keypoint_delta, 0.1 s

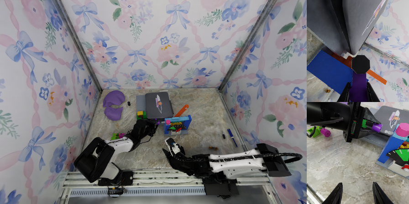R 80 746 250, -49 52 70, 81 -2 58, 48. L 21 766 425, 64 36 68, -5 -86 51, 23. Camera 900, 0 78 62, 100 0 0

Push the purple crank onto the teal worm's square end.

R500500500496500497504500503 L501501501503513492501492504
